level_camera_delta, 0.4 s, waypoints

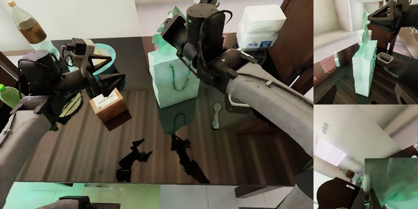R 8 293 477, -37 9 93, 61 77 17, 8. L -166 361 383, 82 15 55, 56 -1 -83, 92. Camera 704, -8 83 55, 100 10 0

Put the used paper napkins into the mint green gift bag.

R513536497496510520492 L500500500500500500501
